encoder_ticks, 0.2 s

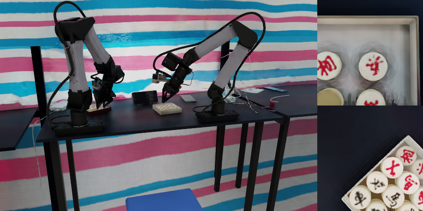R joints 60 63 30 -28 3 5, 134 -90 72, 29 41 -87, 82 -58 0, 33. L joints -36 87 36 -28 -26 -61, 249 222 26, 42 26 -87, 48 -88 -2, 31. Camera -940 205 377, 93 -23 -29, -24 -97 0
2729,2763,2389,1732,2079,2104,33,1637,3033,2459,1732,1747,1351,31

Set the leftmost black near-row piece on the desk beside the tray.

2745,2797,2351,1823,2079,2104,32,1637,2964,2455,1733,1750,1351,31
